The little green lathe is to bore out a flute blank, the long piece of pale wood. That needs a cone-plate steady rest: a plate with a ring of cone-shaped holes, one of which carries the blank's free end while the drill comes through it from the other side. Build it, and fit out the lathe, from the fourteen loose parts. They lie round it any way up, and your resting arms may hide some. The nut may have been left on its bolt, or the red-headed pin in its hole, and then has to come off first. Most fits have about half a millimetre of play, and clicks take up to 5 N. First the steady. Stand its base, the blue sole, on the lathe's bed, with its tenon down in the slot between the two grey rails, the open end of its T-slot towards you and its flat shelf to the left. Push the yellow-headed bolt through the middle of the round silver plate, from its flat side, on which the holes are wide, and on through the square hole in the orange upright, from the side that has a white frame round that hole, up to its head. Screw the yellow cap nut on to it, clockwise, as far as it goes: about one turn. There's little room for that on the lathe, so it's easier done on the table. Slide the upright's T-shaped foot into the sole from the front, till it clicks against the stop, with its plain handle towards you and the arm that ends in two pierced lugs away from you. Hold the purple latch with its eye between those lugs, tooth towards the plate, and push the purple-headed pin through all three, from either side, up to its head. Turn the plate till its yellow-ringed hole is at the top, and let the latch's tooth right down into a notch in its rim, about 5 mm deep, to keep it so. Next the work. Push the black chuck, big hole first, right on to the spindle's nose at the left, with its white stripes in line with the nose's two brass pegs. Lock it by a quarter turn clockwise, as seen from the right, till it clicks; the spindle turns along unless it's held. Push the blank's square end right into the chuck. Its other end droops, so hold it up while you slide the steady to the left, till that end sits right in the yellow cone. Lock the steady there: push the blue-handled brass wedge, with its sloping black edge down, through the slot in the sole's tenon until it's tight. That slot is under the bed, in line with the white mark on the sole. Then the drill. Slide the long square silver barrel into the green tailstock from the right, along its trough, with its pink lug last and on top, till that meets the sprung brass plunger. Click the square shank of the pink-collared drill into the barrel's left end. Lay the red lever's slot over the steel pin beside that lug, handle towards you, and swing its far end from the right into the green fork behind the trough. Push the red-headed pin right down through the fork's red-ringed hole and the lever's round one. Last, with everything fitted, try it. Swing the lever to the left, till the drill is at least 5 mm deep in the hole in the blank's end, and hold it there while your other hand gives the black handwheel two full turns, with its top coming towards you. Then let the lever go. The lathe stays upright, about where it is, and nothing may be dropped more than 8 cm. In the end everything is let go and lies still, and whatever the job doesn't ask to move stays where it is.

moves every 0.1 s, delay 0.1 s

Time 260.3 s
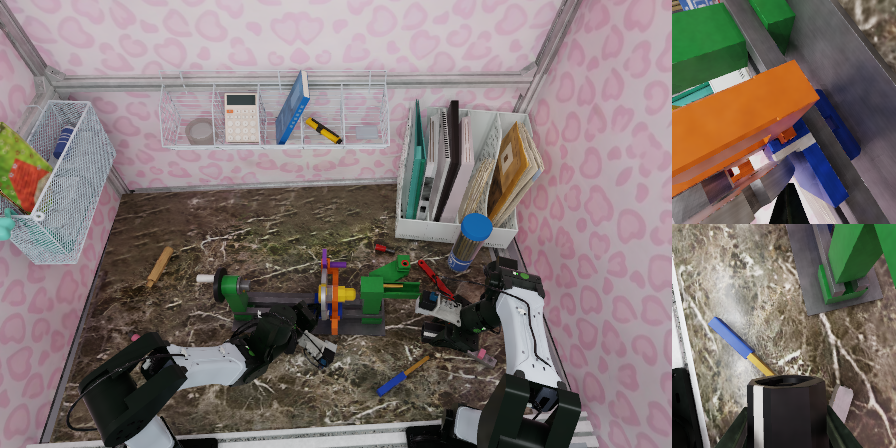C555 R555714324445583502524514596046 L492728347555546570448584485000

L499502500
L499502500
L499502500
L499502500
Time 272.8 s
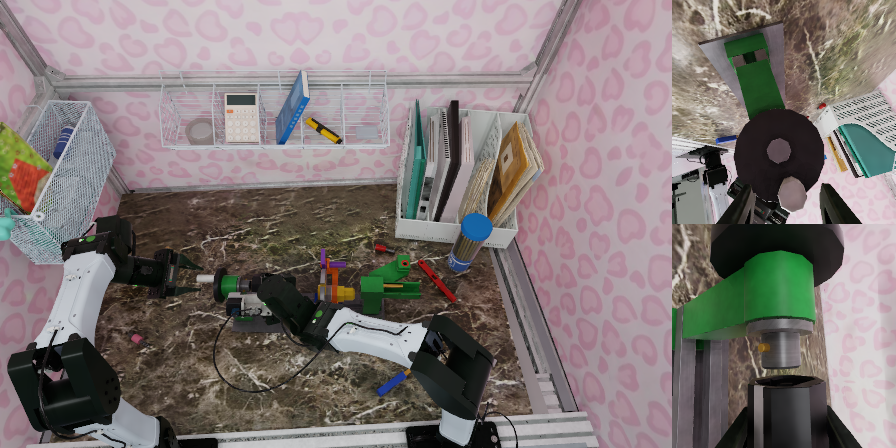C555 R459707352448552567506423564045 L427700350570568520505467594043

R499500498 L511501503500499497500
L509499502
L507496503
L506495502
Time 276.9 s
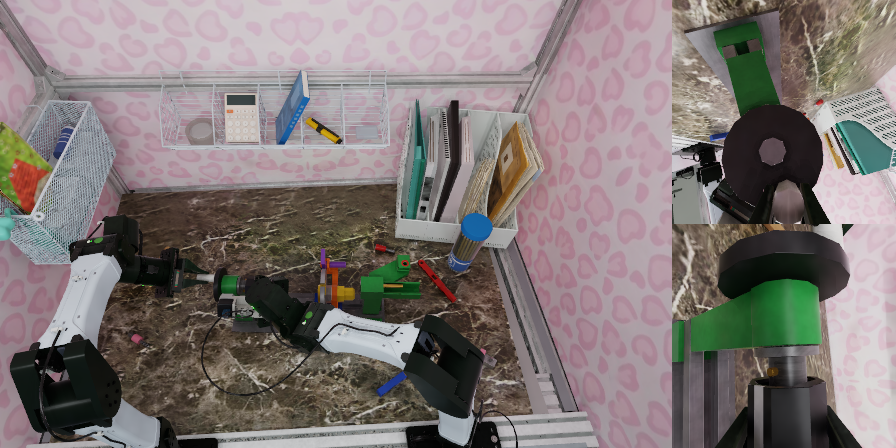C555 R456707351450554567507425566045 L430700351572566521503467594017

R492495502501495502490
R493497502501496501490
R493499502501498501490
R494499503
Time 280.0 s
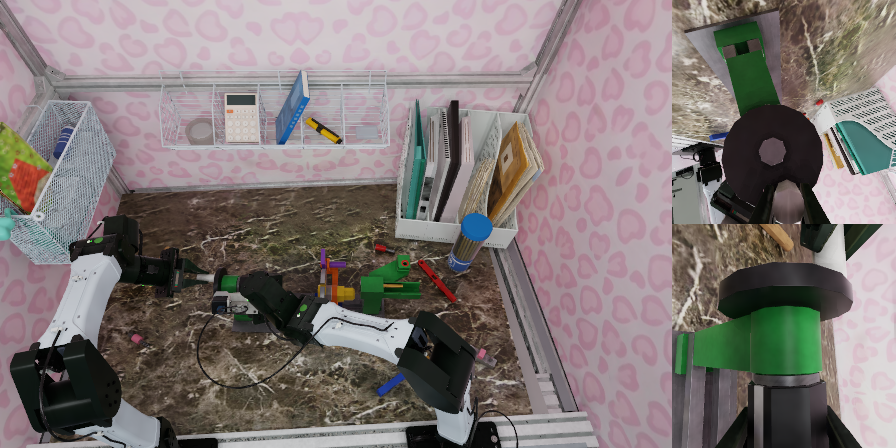C555 R452707352448557563504427569045 L430700351572566521503467594017

R496497500
R497497500
R497497500
R497497500 L500501498501500501505
R497497500 L499501497
R497497500 L499502494
R497497500 L498502491
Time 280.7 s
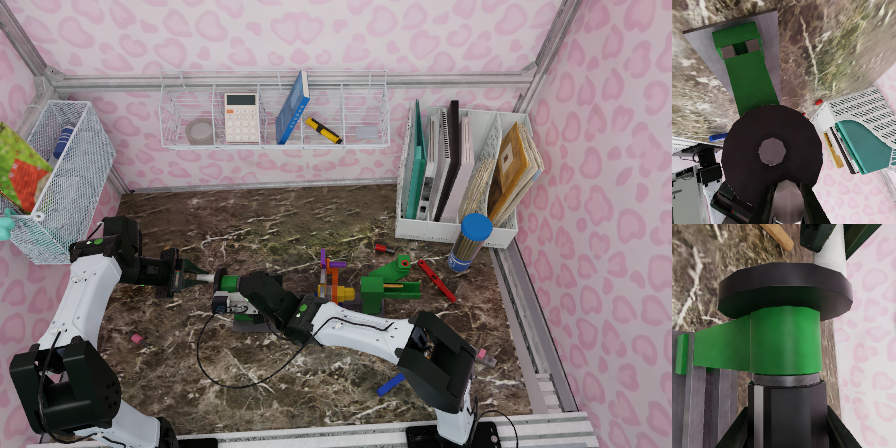C555 R452707352448557563504428569045 L430700351572566522503466594017

R497497500 L499503489
R497497500 L499505486
R497497500 L499506483496501501500
R497497500 L499508481495501501500
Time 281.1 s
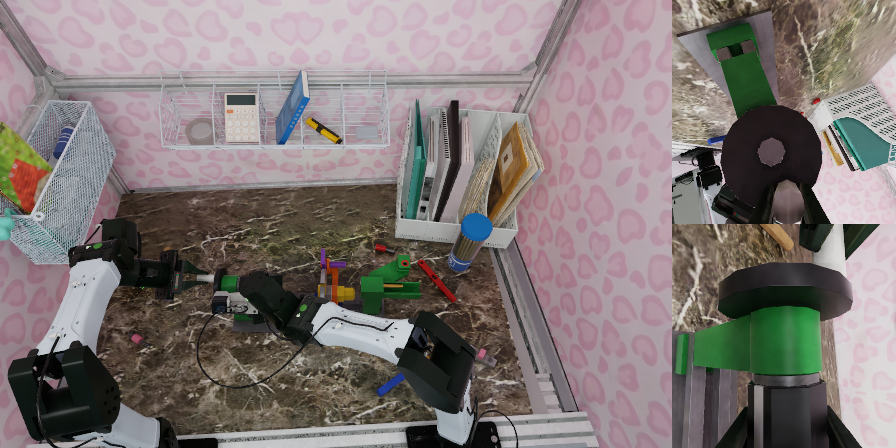C555 R452707352448557563504428569045 L430700351572565524503462592018

R497497500 L499510480494501501500
R497497500 L499512480494501501500
R497497500 L499514481493501502500
R497497500 L499515482493501502500
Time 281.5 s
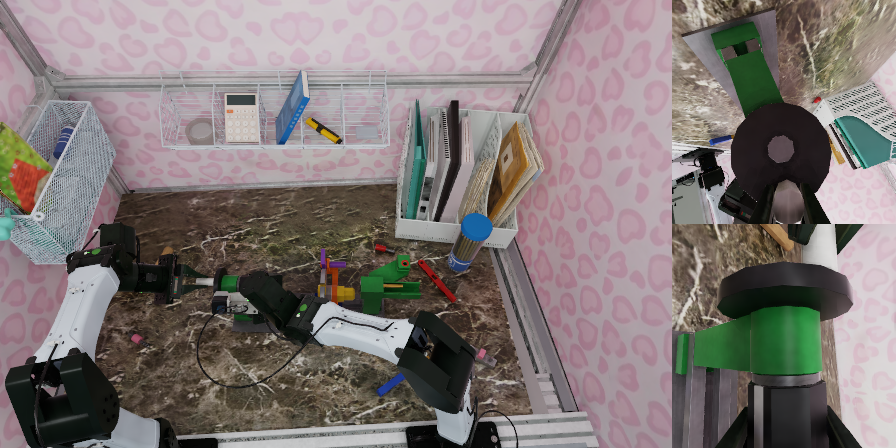C555 R452708352448557563504428569045 L430700349572565525503460592018

R497497500 L499517482492501502500
R497497500 L498519483492501502500
R497497500 L498521483492501502500
R497497500 L498523484491501502500
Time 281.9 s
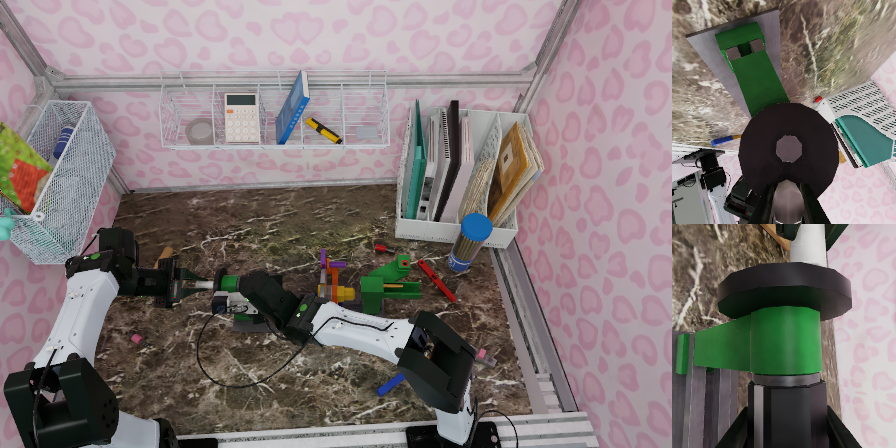C555 R452708352448557563504428569045 L430701347572564526503459591018

R497497500 L498525485491500502500
R497497500 L498527487491500503500
R497497500 L497528490491500503500
R497497500 L497527494492500503500
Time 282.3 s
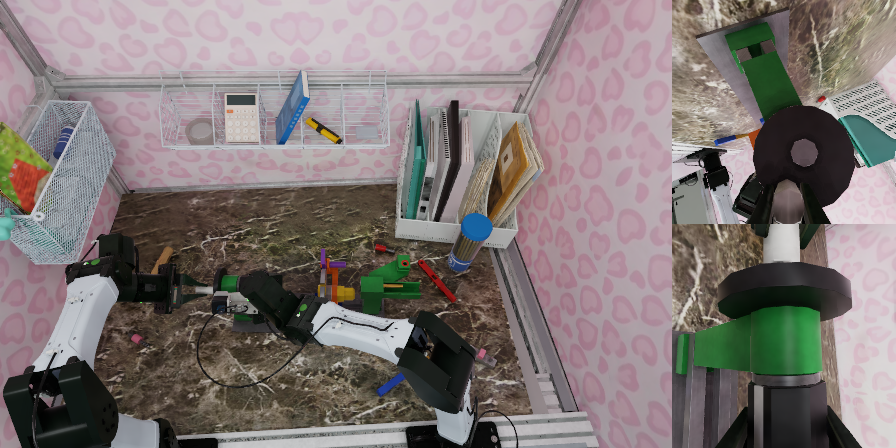C555 R452708352448557563504428569045 L430703345573564525503460592018

R497497500 L497523497494500503500
R497497500 L497521498494500503500
R497497500 L498519499494500503500
R497497500 L498518499495500503500
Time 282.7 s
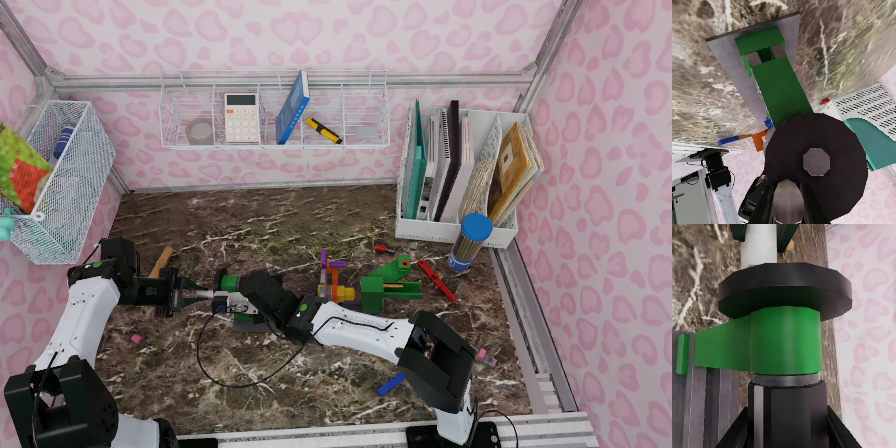C555 R452708352447557563504428569045 L430705344573564524503462592018

R497497500 L498517499495500503500
R497497500 L498517499495500503500
R497497500 L498515499495500503500
R497497500 L498511500496500503500
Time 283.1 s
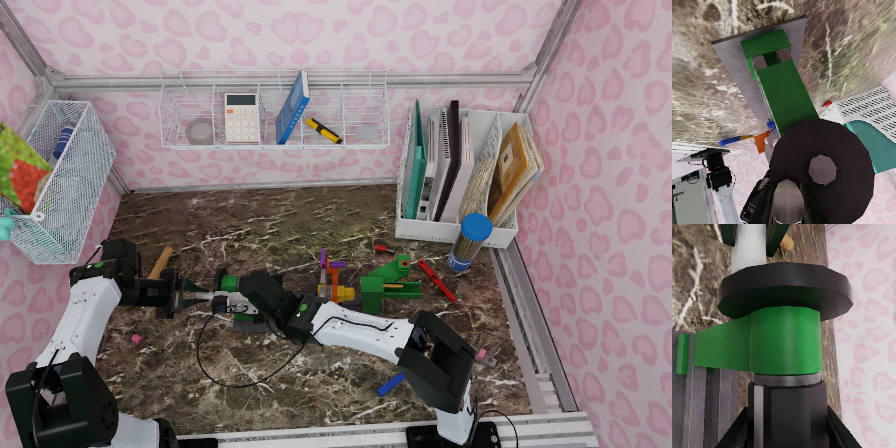C555 R452708352447557563504428569045 L430707343573565522503464593018

R497497500 L498506500498500503500
R497497500 L498506500
R497497500 L498506501
R497497500 L498506501
R497497500 L498506501
R497497500 L498506501
R497497500 L498506501
R497497500 L498506501
R497497500 L498506501
R497497500 L498506501
R499498500 L499503501499500501490
R501499501500500500490 L500500502500500500490
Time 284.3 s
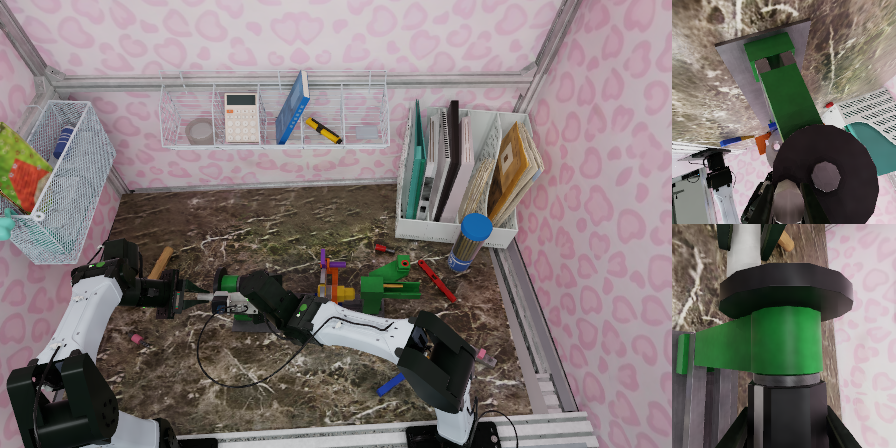C555 R452708352447557563504428569045 L430708343573565522503465594018

R501499501500500500522 L500500502500500500524
R500499500500500501522 L499501502500500501524
R501499500500500500520 L499500501500500501518
R508506500499502496500 L499496500
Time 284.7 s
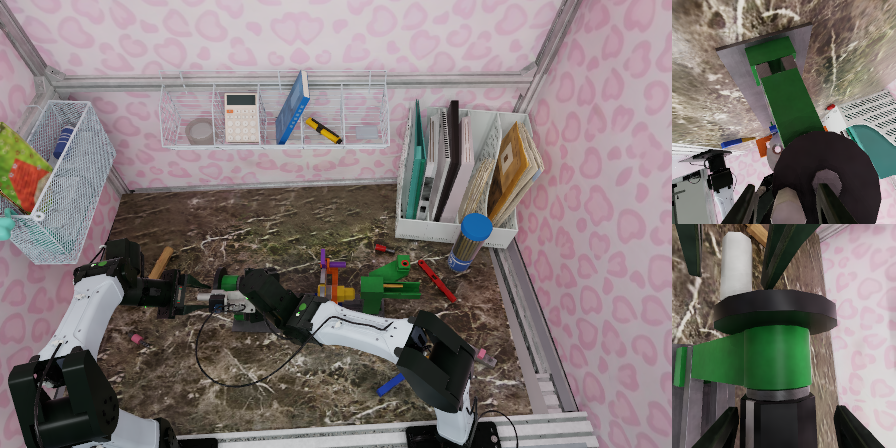C555 R450705352443554562506427569065 L430709344572566521504466594040

R512512499498502494500 L500495500
R512513499498502493500 L500494500
R512512498498502494500 L500494500
R510510498498502494500 L500494500
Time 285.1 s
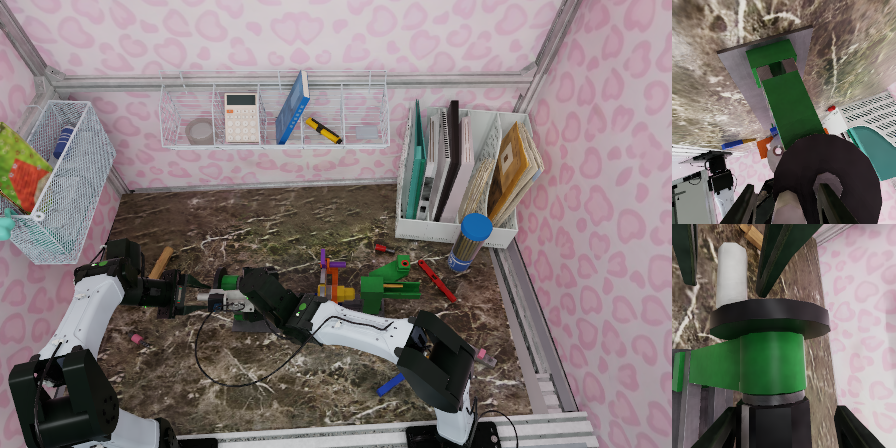C555 R450705352443554562506428569065 L430710344572566521504466594040

R508508499499502496500 L500495500
R506505499 L500495500
R503502499 L500495500
L500495500
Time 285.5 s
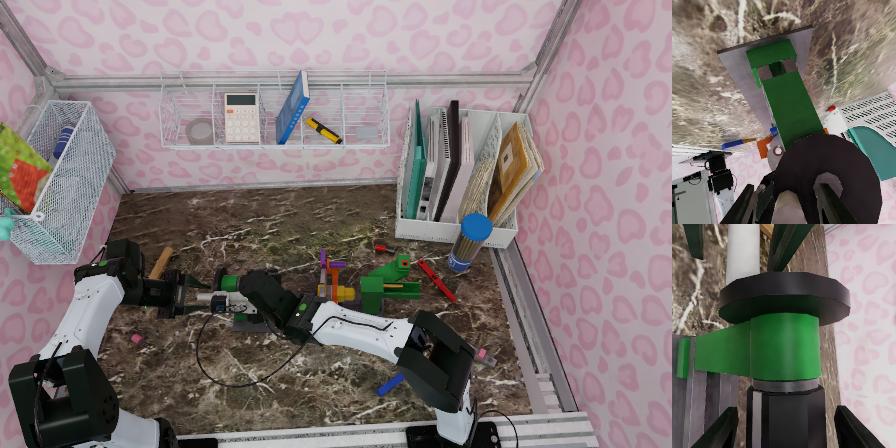C555 R452708352447557562504428569065 L430709344572566521504466594040

R500497500 L500495500
R500497500 L500496501
R499497500 L500497501
R499497500 L500498501
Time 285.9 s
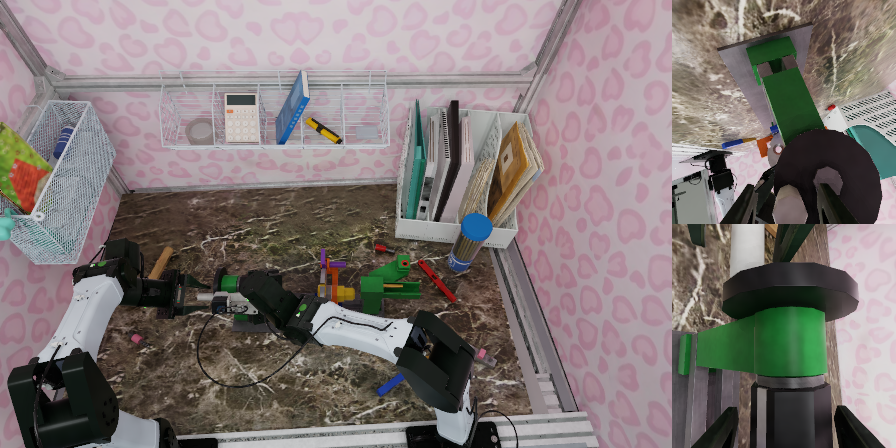C555 R452708351447558562504428570065 L430709343572566521504466594040

R499496500
R499496501
R499496501
R499496500
R504491493 L492491498
R509485486 L483483496
R513481481 L475480495502504505500
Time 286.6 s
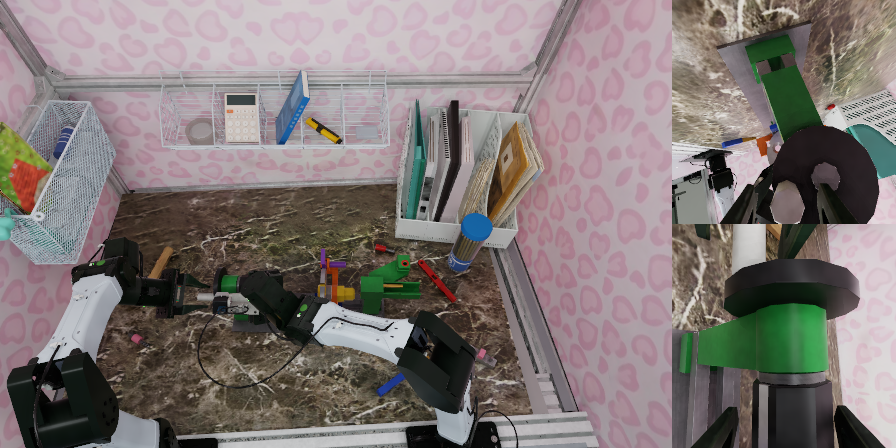C555 R453708351447558562504428570065 L429707343572566522504465594040

R513480478 L473483492503509511500
R520488473502496497487 L479493490501513515500
R527496470503494493487 L483504489498515518500
R527502473504493492492 L486512490496513515500
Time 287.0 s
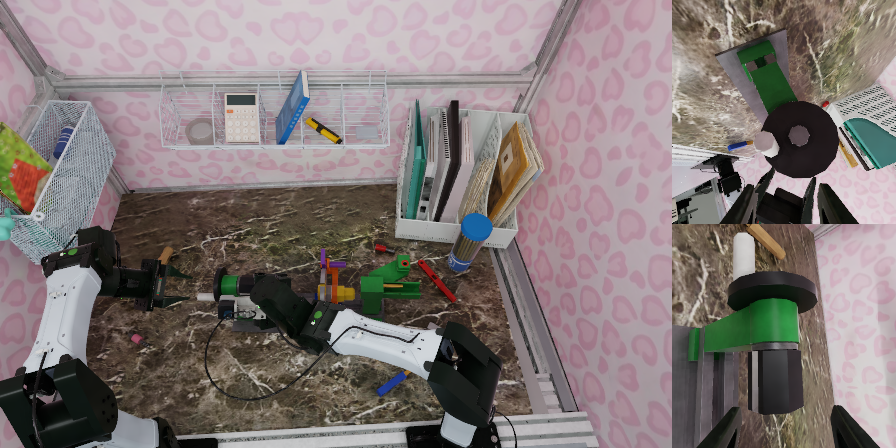C555 R459700345445554563506427568057 L422697344567571524513458590040

R523510474507489491473 L485514492496514516500
R521520474509485491473 L484513494497516518500
R514521480508487492485 L487512496497514515500
R509521481509485495472 L487512497498514515505
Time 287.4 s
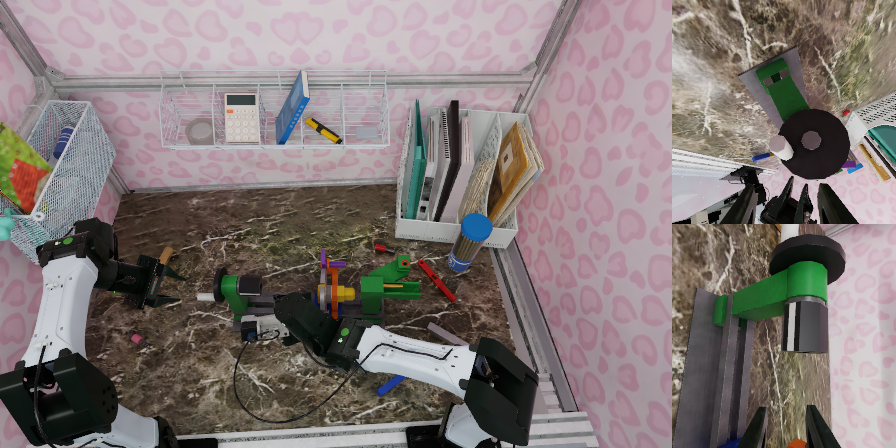C555 R470703337444556561495424565027 L418697343558580517529461587040

R505519482511483499473 L486514497497514515505
R506520482511484499490 L486513499497514514500
R508521483512484501500 L486513501498515514500
R508518486514485504500 L485514501498516514500
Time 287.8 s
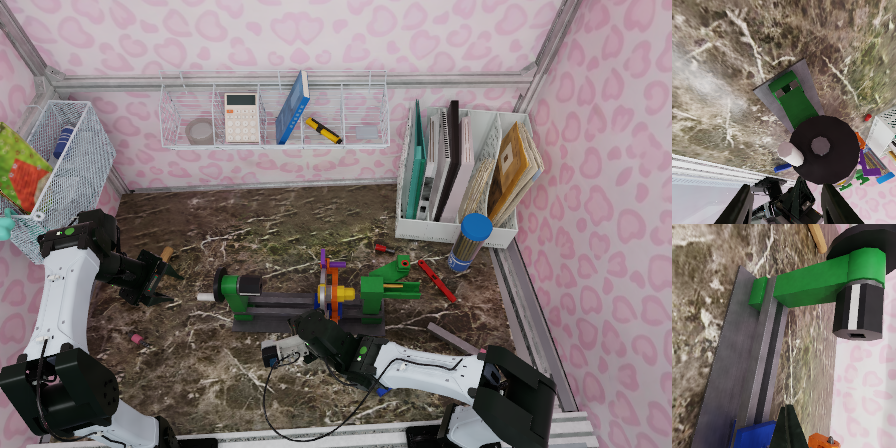C555 R476713332439554558484420558000 L416697343550586512543464583045

R509517486514485505500 L486514501498515513500
R512513486515486505500 L484514503498517515500
R514506485517486506500 L483515505498520516500
R507497489514489506500 L481515509499523517505
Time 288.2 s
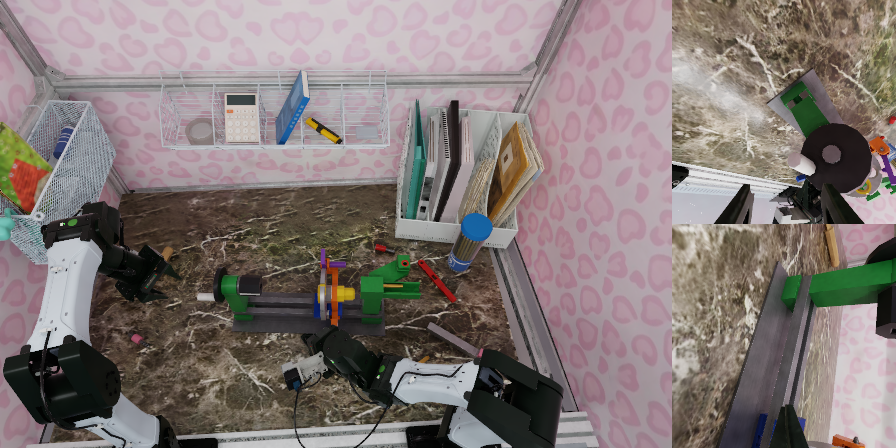C555 R483724326432549555478415548000 L413698344541591507558468575045

R498490495510492505500 L480517510498524517505
R490484501507494505500 L479518511498525517505
R492488502505496503500 L479519512498525516500
R494494501504497501500 L478521514499526516500
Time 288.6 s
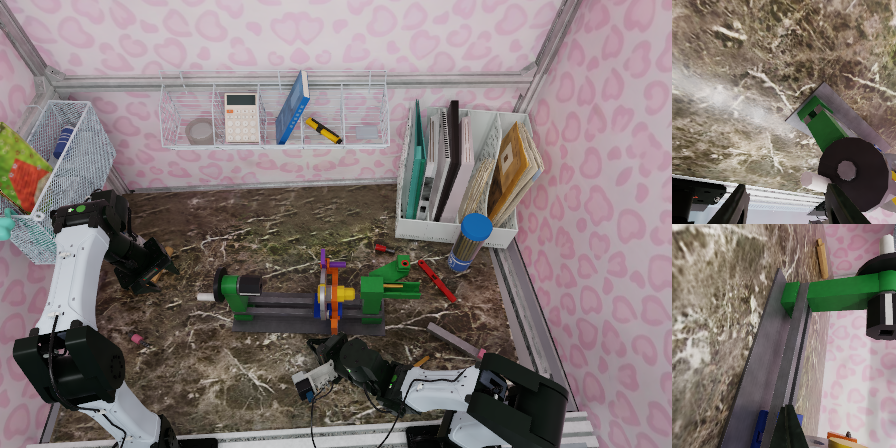C555 R485723324427542554479411540000 L409700349529596502576476560051

R495496500503497500500 L478522515499526515500
R496498500 L478524518499527514500
R497500500 L478525522499528514500
R498501501 L476528526500528513500
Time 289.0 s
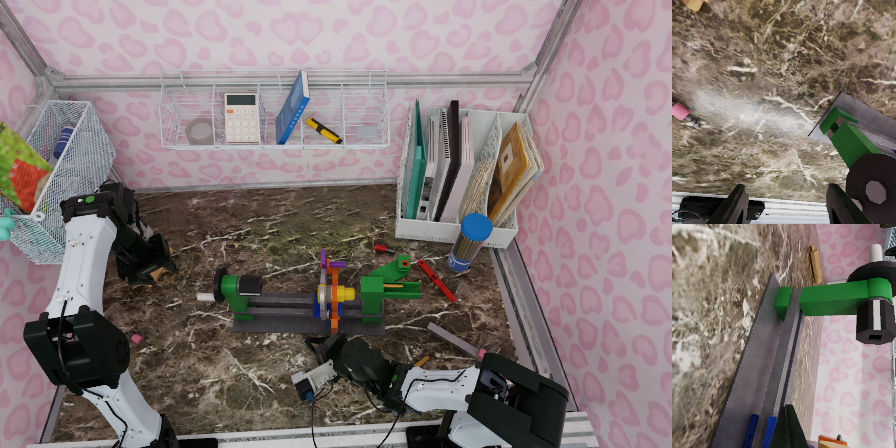C555 R484722324425539554479410537000 L404703353518598498590484541052

L475531529501528512500
L474534532503528511500
L472536535504528510500
L478529528503521508500
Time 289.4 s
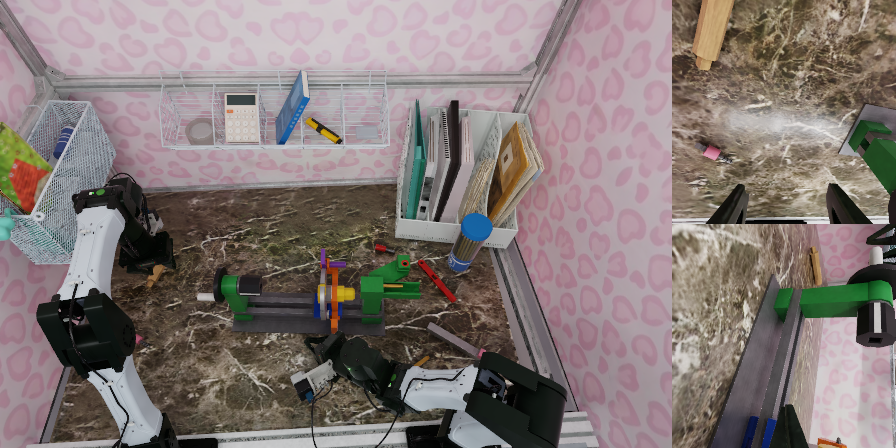C555 R484722325425539553479410537000 L399710361510600497598491517052

L475530529505519507500
L472531530506518506500
L471532531507517505500
L469537532507516505500
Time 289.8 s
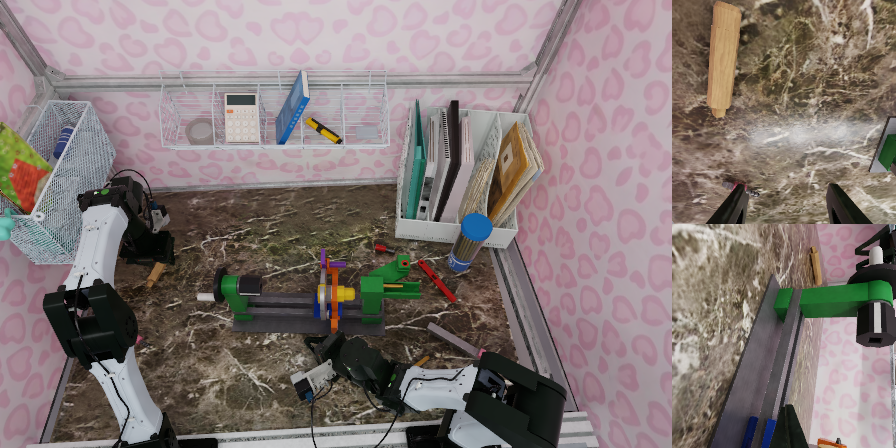C555 R484722325425539553479410537000 L394716368506600502600494498052

L470537532508515504500
L472535530509513504500
L476533525507511503500
L481532520506509502500
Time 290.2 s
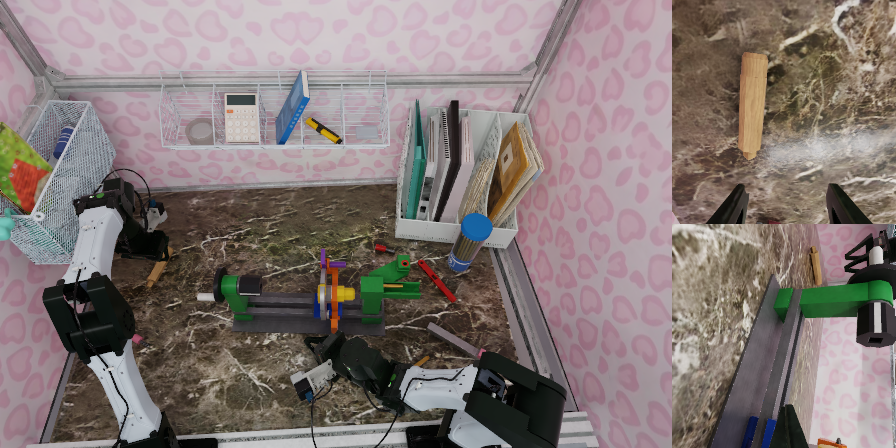C555 R484722325425540553479410537000 L385722376503599511599498486052

L485532515504507501500
L488532512502506500500
L489530510501505500500
L490529508501504500500
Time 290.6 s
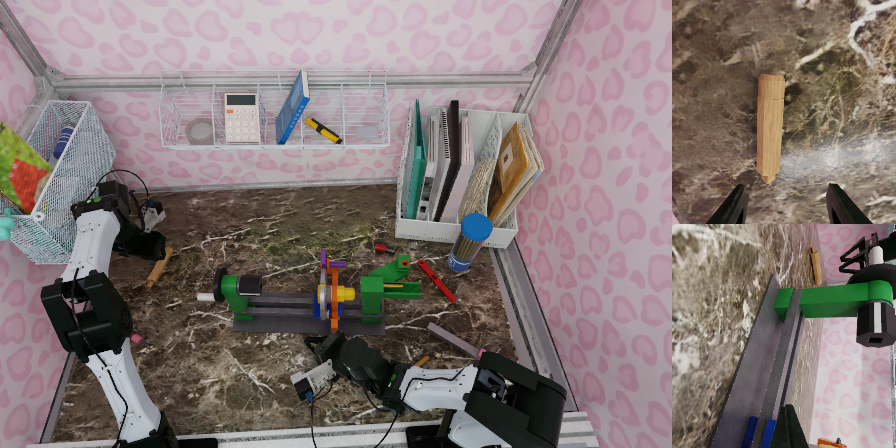C555 R484722325425540553479410537000 L382726380503599516598500480052

L491528507501503500500
L491528506
L491527506500503500500
L492526504
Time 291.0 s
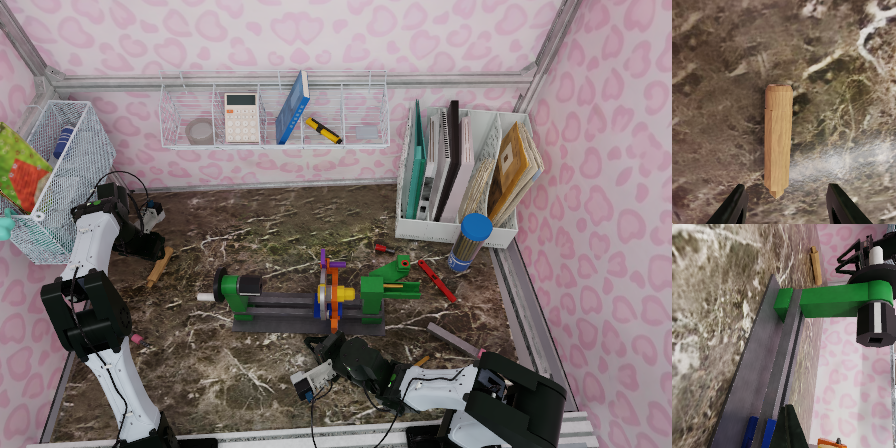C555 R484722325425540553479410537000 L380728382503598519598501478052

L494525502
L495523500
L496523499
L496523499
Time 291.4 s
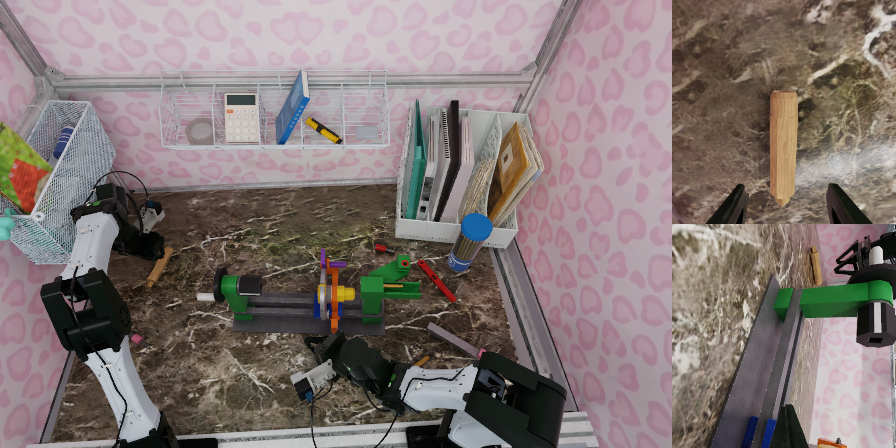C555 R484722325425540553479410537000 L379729383503598520597502477052

L496523499
L496520498
L497512499
L498502500
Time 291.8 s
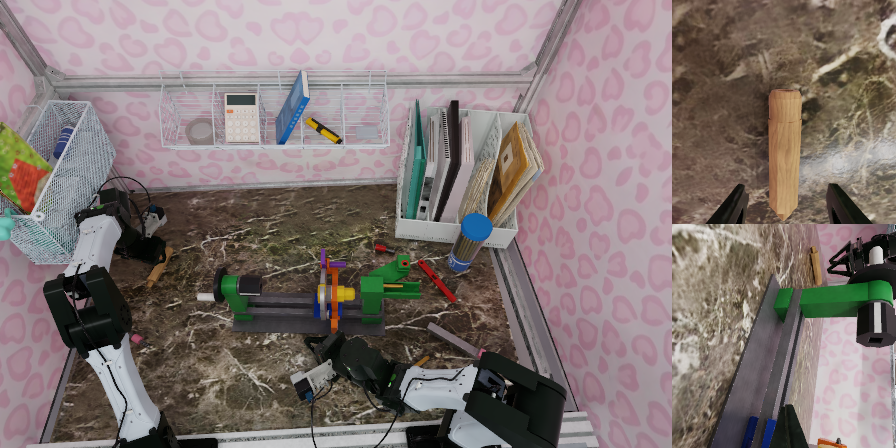C555 R484722325425540553479410537000 L379734382504598517597500476052

L499497502
L500497501
L500497500
L500497500
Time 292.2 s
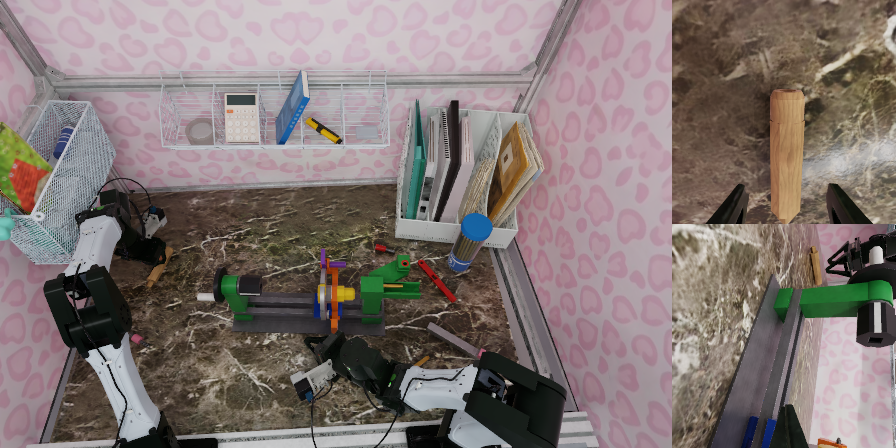C555 R484722325425540553479410537000 L378735383504598517597500476052

L500497500
L500497500
L500497500
L500497500
L500498500
L501506503
L502513505501500500500
L502517506
L503521506
L503522505
L503523503
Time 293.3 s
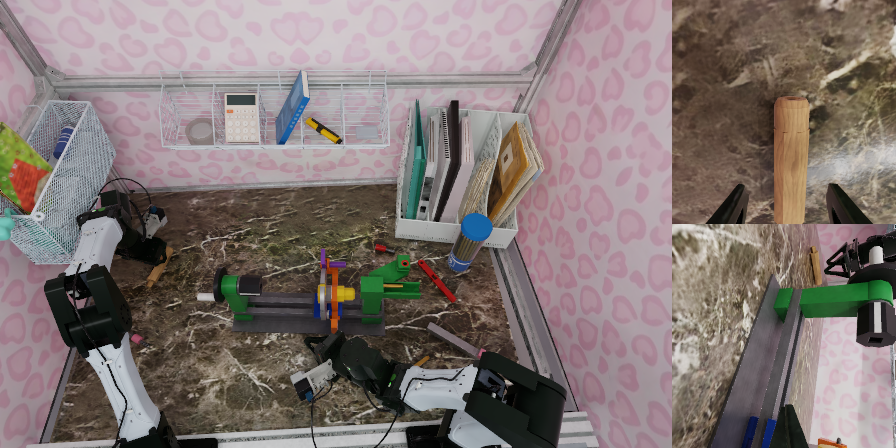C555 R484722325425540553479410537000 L378737384503598520597501476052

L504523502
L504519501
L503519502
L503519501
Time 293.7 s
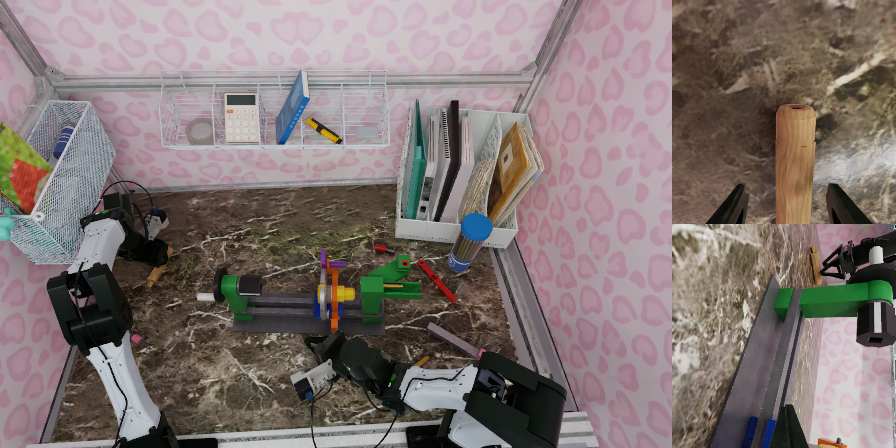C555 R484722325425540553479410537000 L377740385503598520597502476052

L504519501
L504518499498499499488
L504516499498499499488
L504514499498499499460
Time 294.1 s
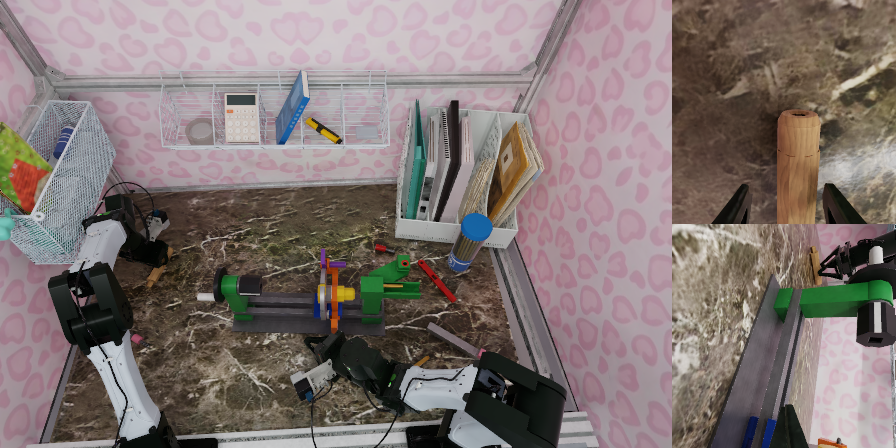C555 R484722325425540553479410537000 L377742385503598520597502476044

L504512500499499500460
L504512499499499500475
L504512499498499500476
L504512499498499500476
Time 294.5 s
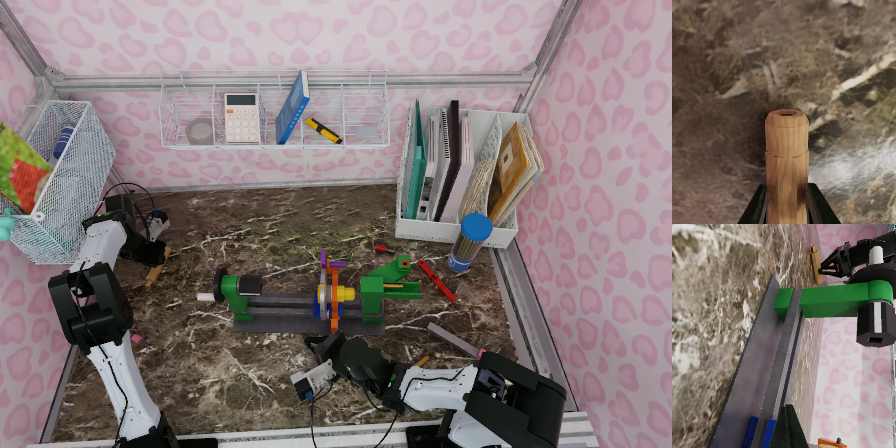C555 R484722325425540553479410537000 L377742385503598520597502476026

L504512499
L504512499
L504512499
L504512499
L504512499
L504512499
L504512499
L504512499
L504512499
L504512499
L504512499
L504512499
L504512499
L504512499498500500514
L504512499498500500513
L504512499498500500512
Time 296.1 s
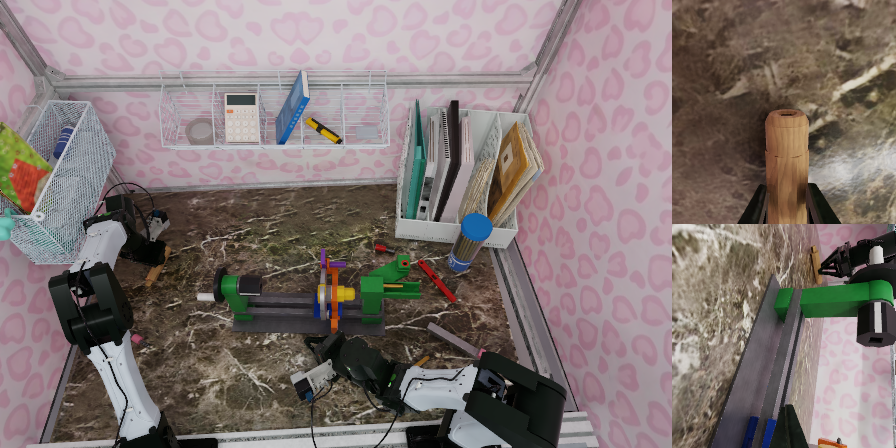C555 R484722325425540553479410537000 L378743386503598520597502476031

L501506499
L497498500
L497497500
L497497500
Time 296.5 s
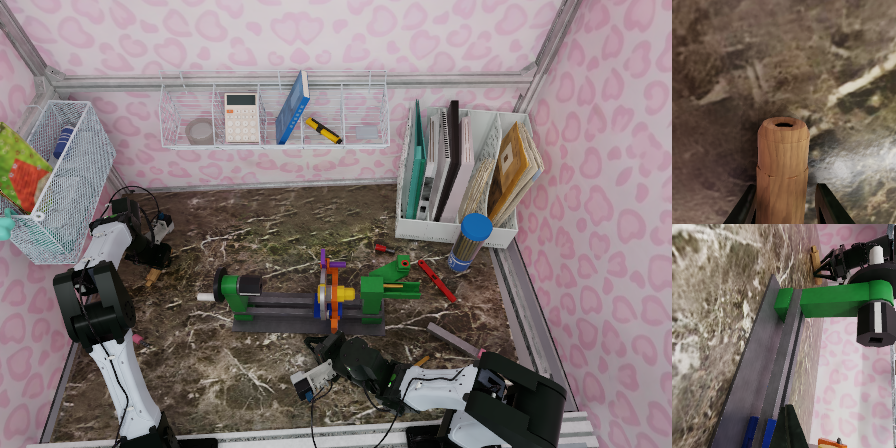C555 R484722325425540553479410537000 L379746385504598518597501476038

L497497500
L497497500
L497497500
L497497500
L497497500
L498497500
L499497500
L499497500
L499497501
L499497501
L499497502
L500498501
hold
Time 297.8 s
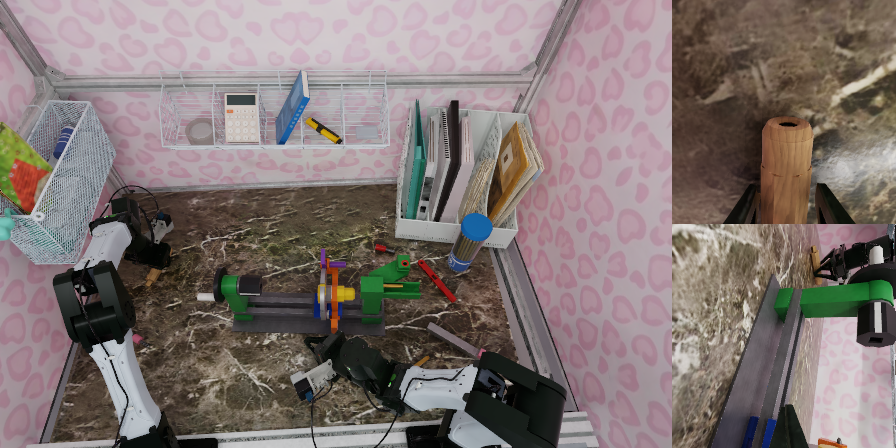C555 R484722325425540553479410537000 L379745386503598518597502476038

hold
hold
L501499500501500499463
L501500500501500499463
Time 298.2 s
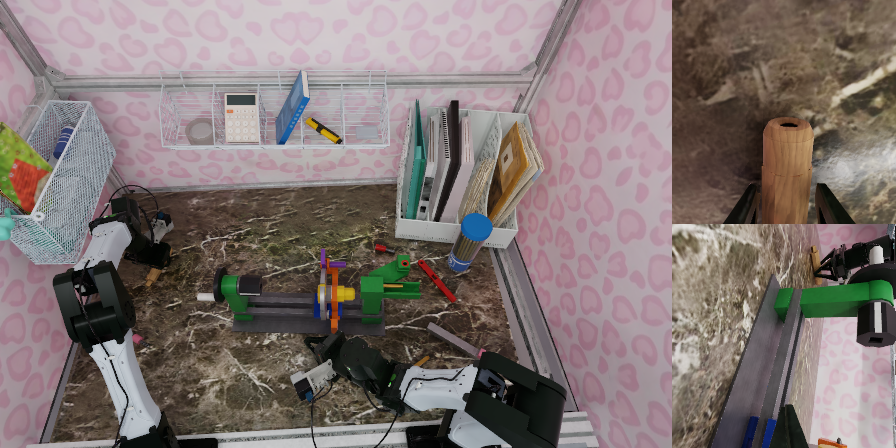C555 R484722325425540553479410537000 L379745386503598519597502476032

L501499500500501499475
L502500499500501499475
L502500499500501499475
hold
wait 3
